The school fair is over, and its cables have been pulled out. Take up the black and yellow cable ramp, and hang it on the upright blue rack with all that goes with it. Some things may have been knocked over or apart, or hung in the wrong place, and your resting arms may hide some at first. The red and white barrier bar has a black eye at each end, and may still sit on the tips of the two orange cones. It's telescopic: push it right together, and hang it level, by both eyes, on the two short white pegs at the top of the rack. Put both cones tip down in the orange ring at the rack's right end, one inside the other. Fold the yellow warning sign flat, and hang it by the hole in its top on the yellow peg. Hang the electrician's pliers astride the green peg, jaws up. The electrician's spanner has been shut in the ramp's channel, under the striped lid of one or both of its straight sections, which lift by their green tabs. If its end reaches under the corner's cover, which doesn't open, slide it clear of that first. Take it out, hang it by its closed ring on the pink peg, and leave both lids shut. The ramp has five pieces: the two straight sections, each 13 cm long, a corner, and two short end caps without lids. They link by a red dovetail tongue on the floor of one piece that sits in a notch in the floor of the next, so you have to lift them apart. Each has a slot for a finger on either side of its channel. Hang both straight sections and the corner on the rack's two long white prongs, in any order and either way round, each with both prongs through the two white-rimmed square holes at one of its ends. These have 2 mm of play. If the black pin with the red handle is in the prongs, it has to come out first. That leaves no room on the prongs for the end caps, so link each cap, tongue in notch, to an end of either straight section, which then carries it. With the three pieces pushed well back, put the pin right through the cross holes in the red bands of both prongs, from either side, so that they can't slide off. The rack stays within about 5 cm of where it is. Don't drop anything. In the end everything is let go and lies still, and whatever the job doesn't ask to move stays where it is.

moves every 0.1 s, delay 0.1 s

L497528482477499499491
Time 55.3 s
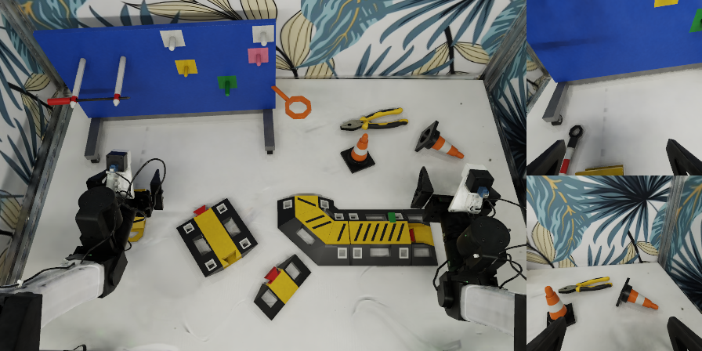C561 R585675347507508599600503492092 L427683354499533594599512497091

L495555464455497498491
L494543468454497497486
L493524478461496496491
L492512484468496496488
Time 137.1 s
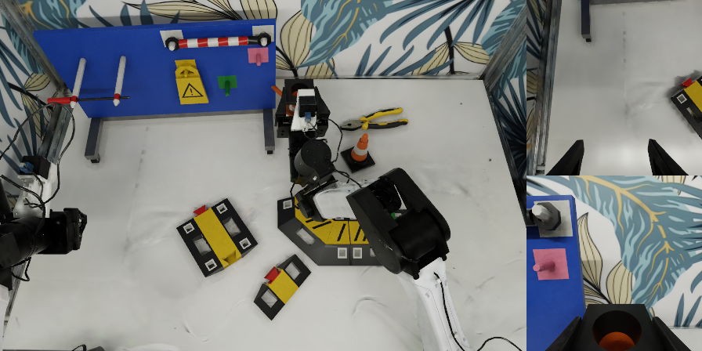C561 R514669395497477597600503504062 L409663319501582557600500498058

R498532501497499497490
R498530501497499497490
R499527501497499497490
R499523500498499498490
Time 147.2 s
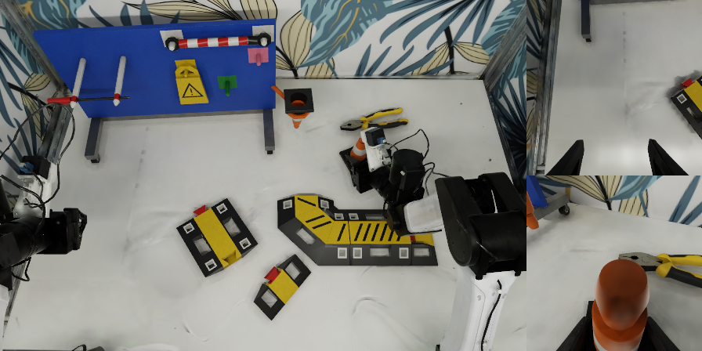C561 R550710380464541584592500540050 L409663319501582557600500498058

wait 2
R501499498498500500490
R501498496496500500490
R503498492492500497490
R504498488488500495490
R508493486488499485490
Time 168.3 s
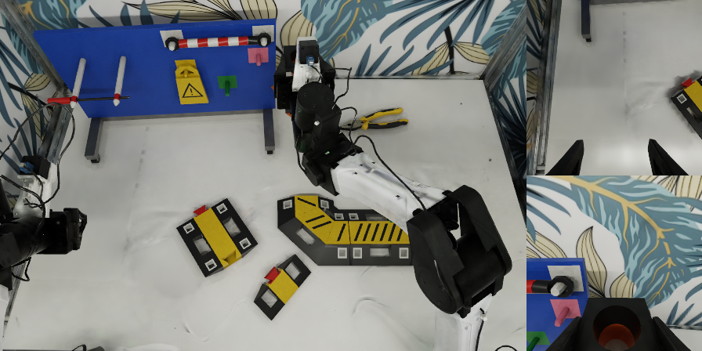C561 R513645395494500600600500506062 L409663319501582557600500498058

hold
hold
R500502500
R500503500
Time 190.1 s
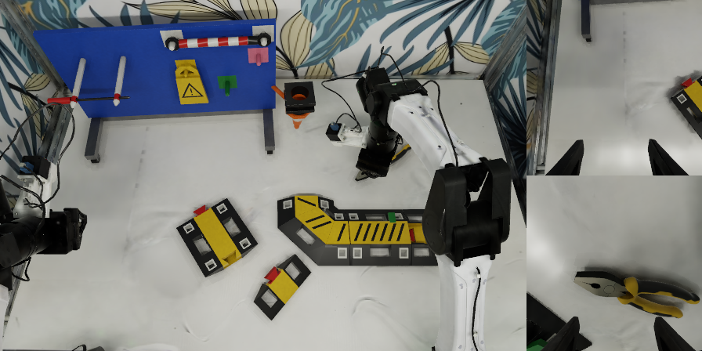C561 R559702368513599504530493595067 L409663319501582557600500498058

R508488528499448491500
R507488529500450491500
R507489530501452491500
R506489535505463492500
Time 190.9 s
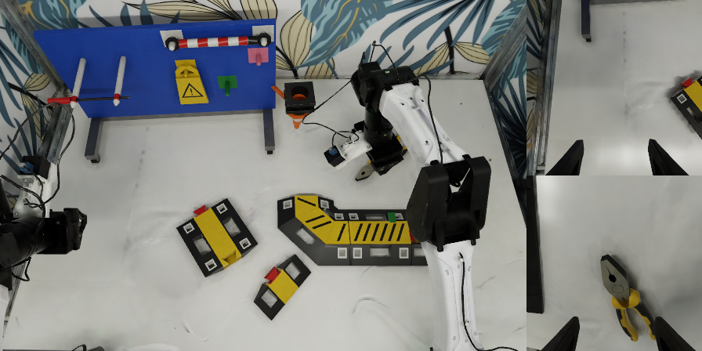C561 R558703369516599495467510594067 L409663319501582557600500498058

R506488533514494497500
R506488533515495497500
R506488533515495497500
R505490531514497497500
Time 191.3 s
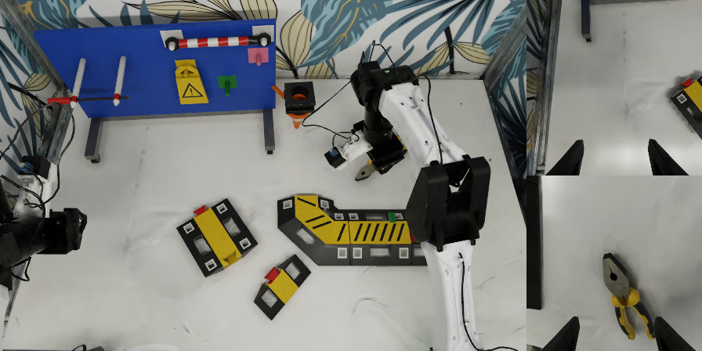C561 R559702370518598497464510593067 L409663319501582557600500498058

R504491528513498499500
R502493523510499500500
R500498515507500500500
R499499510505501501500
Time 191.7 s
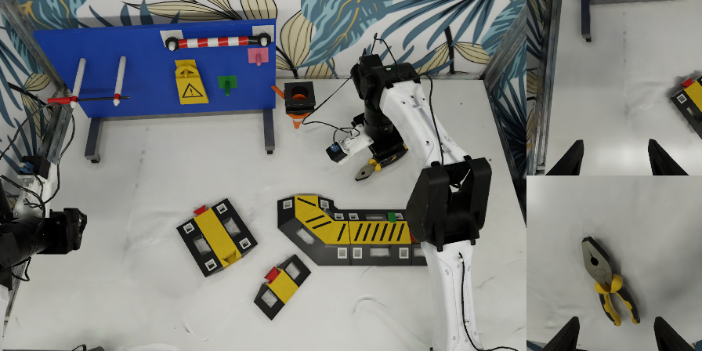C561 R560699376520598506461502592067 L409663319501582557600500498058

R499501505
hold
R500502498
R500502497
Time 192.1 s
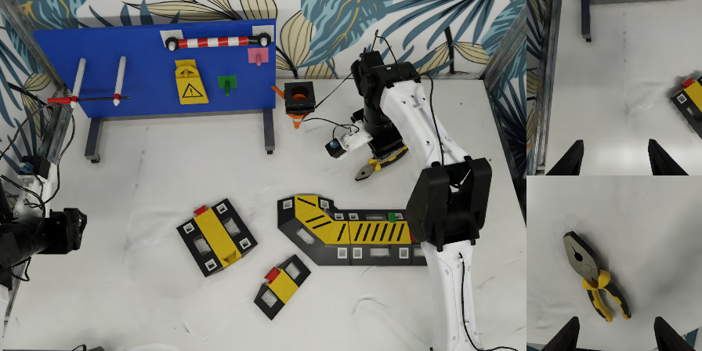C561 R559700378520598510461499592067 L409663319501582557600500498058

R501501497
R500500498
R500500498
R500500498
R500500498
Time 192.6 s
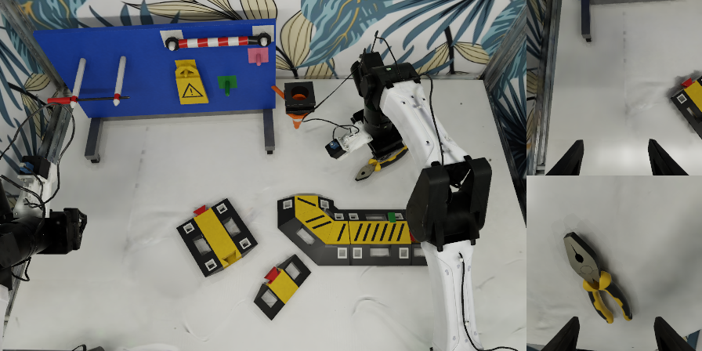C561 R559700377520598509462499592067 L409663319501582557600500498058

R501499498
R501499499
R501498499
R500498499
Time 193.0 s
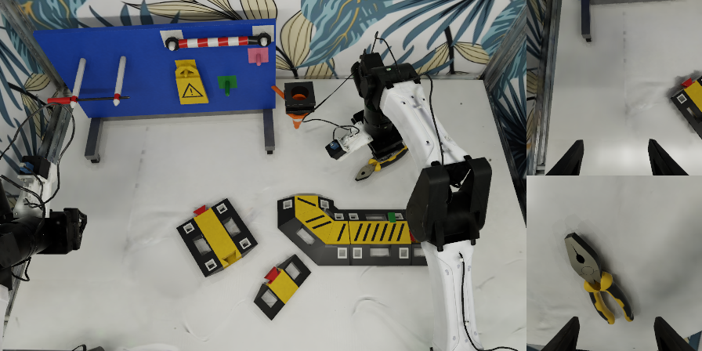C561 R560700377520598509462500593067 L409663319501582557600500498058

R500498499
R499498499
R501502496500497500500
R502506494500494500500
R503506495501493500500
R502499503504492501500
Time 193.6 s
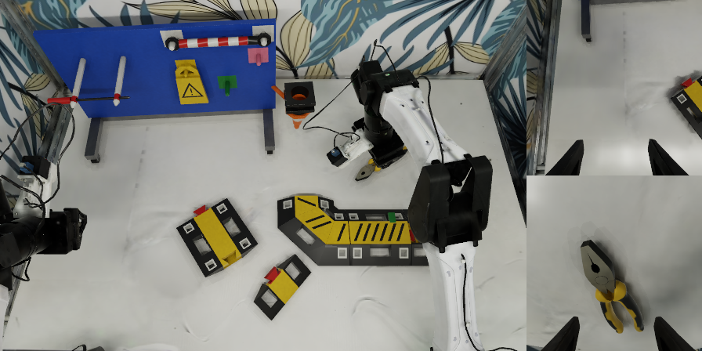C561 R561705372521598503460506591067 L409663319501582557600500498058

R501494508507493502500
R500494508507493502500
R500496506506492502500
R499496507506493502500
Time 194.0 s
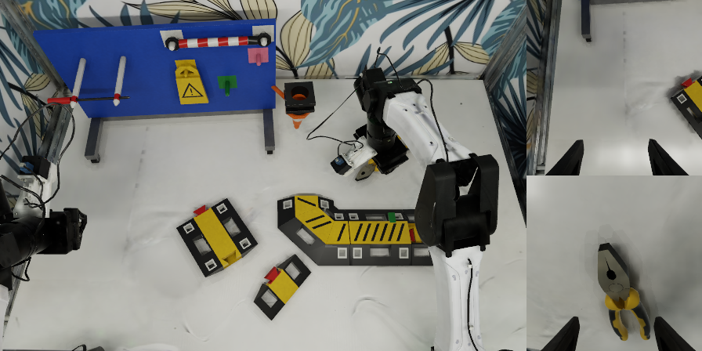C561 R562706371521598505456505589067 L409663319501582557600500498058

R498495508505494502500
R497492510505496502500
R497491510505497502500
R497491508505497502500
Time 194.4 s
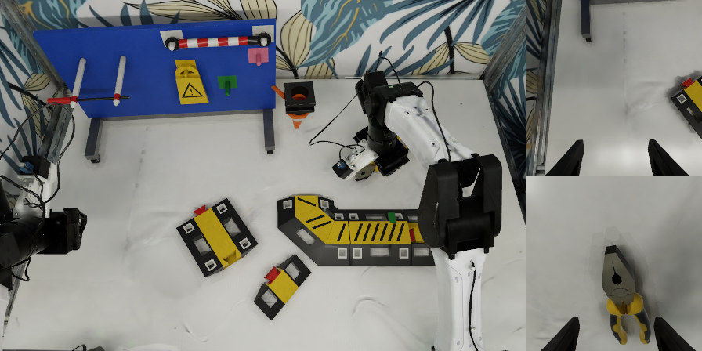C561 R562707371520598506453504588067 L409663319501582557600500498058

R497491508505498502500
R498492506504498501500
R499494504
R499498502
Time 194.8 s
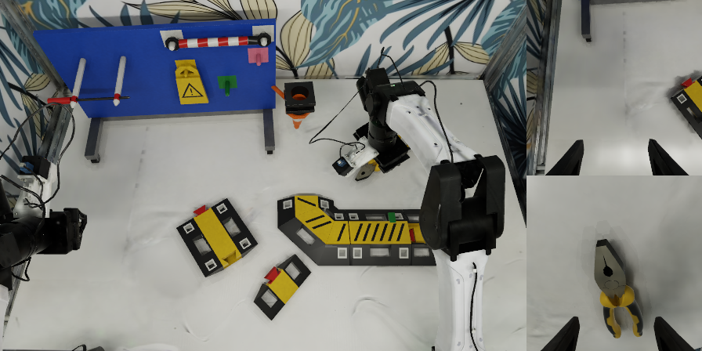C561 R562705373519598510451500587067 L409663319501582557600500498058

hold
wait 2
R500506505501500500500
R501511509503500501500
R501511508
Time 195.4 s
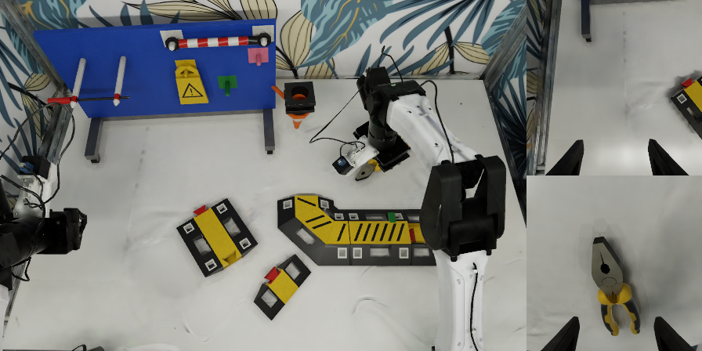C561 R562705374518598512451498587067 L409663319501582557600500498058

R503516505
R504518503
R503518502
R503519499497500499500
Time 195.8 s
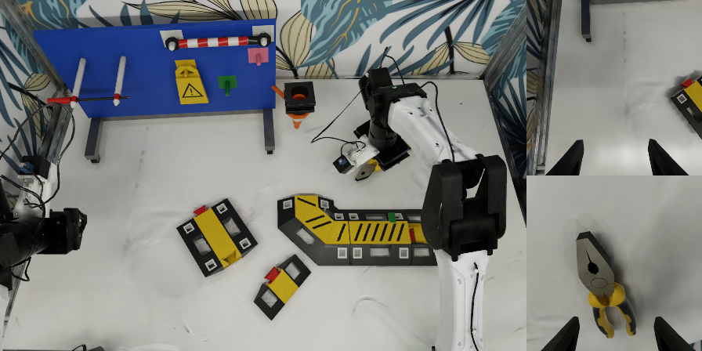C561 R563707376518597515451496587067 L409663319501582557600500498058

R503521496496500499500
R503523494495500499500
R504526493494500499500
R504525493494500499500
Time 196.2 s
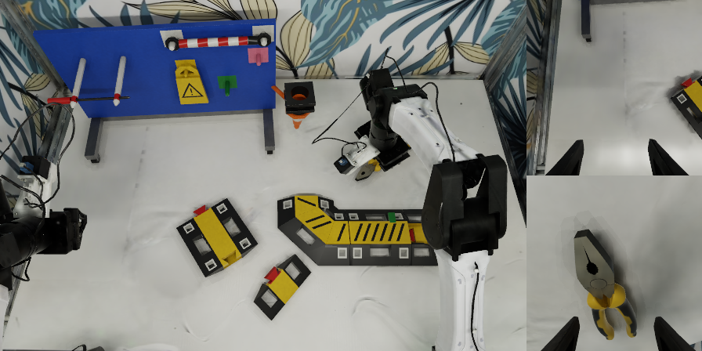C561 R563707376518597515451496587067 L409663319501582557600500498058

R503524494494500499500
R502524493494500499500
R502523494495500499500
R502522494495500499500
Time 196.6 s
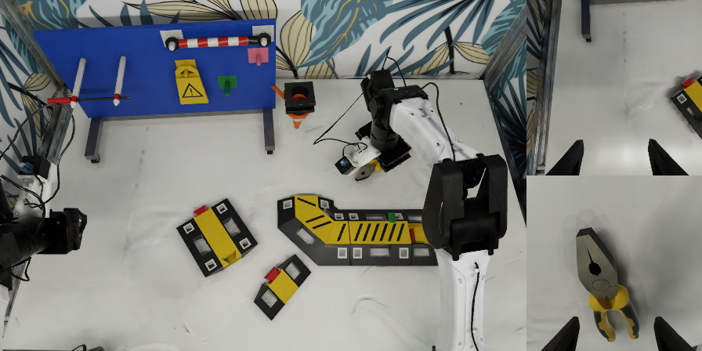C561 R564708375518597514451496587067 L409663319501582557600500498058

R501521494495500499500
R501520495495500499500
R501518495496501499500
R501512496497501499500
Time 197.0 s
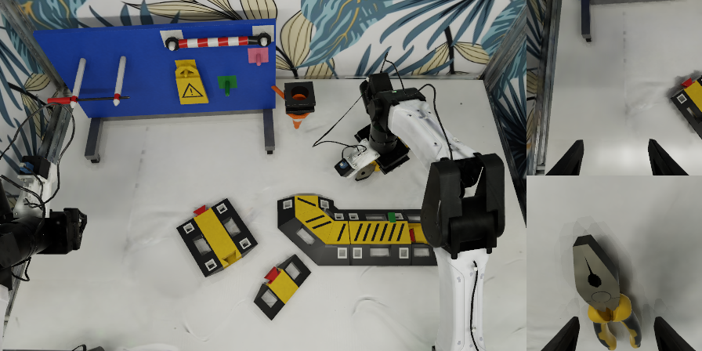C561 R564712375518598512450499587067 L409663319501582557600500498058

R501504498
hold
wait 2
R501499500500500500492
R501499500500500500492
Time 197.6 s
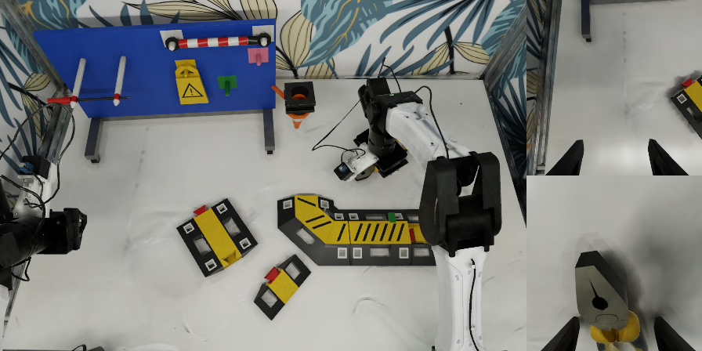C561 R564714374518598510450500587064 L409663319501582557600500498058

R501499500500500500484
R500499500500500500484
R500499500500500500484
R500499500500500500484
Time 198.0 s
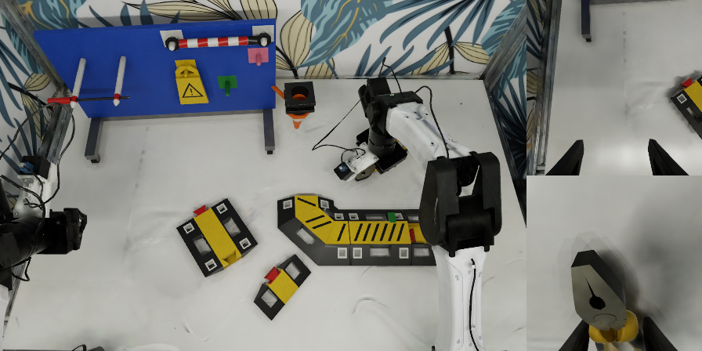C561 R563714375518598511450499587044 L409663319501582557600500498058

R500499498499500500485
R500499499500500500488
R500499499500500500492
R500499499500500500492
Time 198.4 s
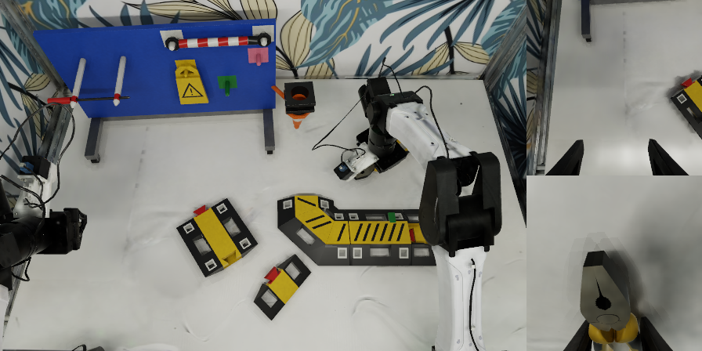C561 R564714375518598511450499587042 L409663319501582557600500498058

R500499499500500500492
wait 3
R502491491496500499490
R503483483493500499490
R503465483496503498490
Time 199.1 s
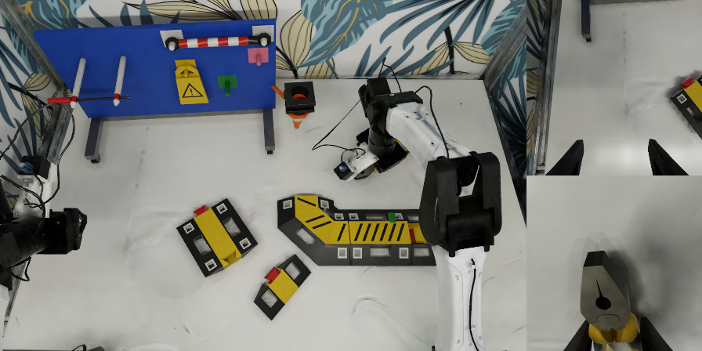C561 R564713373518598509450502587042 L409663319501582557600500498058

R501448488500506499490
R489429509519518502490
R477412531538529504490
R459415532547534507490
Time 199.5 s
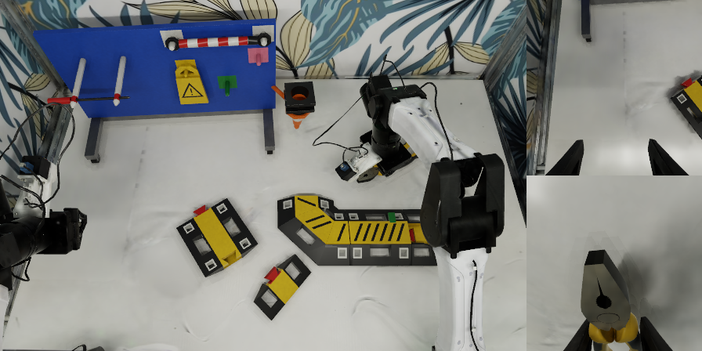C561 R563704370519598508463500593041 L409663319501582557600500498058

R443428524548535510490
R436446516545535516490
R437455516544535520490
R441452520545536526490
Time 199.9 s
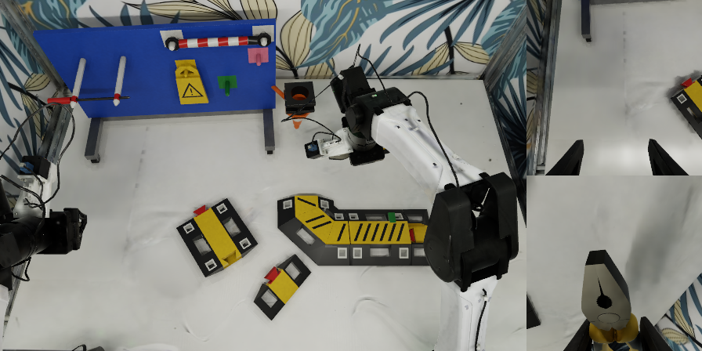C561 R544691370519592535491466594041 L409663319501582557600500498058

R444444523548536530490
R444436525548535535490
R442432524548533539490
R441431524546531543490
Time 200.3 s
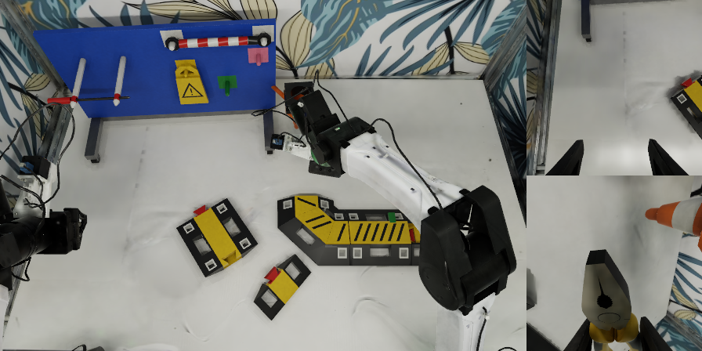C561 R526687369514581557526441577041 L409663319501582557600500498058

R442431521544529547490
R444430520541528550490
R445428518540526553490
R445425517538524556490
